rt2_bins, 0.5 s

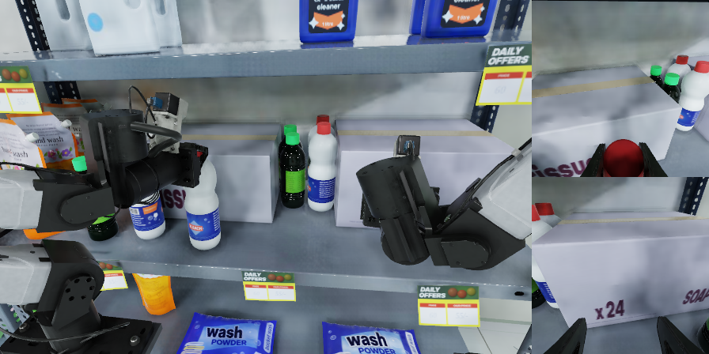R 253 -162 141, 98 -17 -14, -17 -99 1, 64. L 260 200 210, 97 -22 -9, -22 -98 -2, 30. Camera -250 -13 410, 89 15 -43, 14 -99 -4

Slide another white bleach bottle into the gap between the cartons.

0 124 91 141 129 124 108 78 132 85 124 127 132 120 255
